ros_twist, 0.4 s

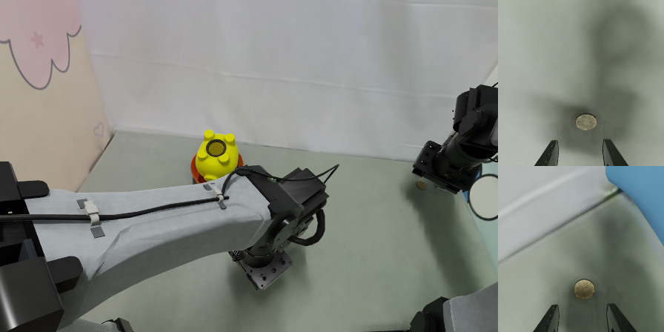R 321 -375 39, 24 -20 -95, -63 -77 0, 41. L 146 25 39, 0 1 -100, -82 -58 0, 39. Camera 3 49 561, 57 -4 -82, -4 -100 1

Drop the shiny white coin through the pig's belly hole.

right_twist: {linear: {x: 0.000, y: 0.000, z: 0.000}, angular: {x: 0.00, y: 0.00, z: 0.00}}
right_gripper: {position: 0.040}
left_twist: {linear: {x: -0.001, y: -0.005, z: -0.011}, angular: {x: 0.00, y: 0.00, z: 0.00}}
left_gripper: {position: 0.040}
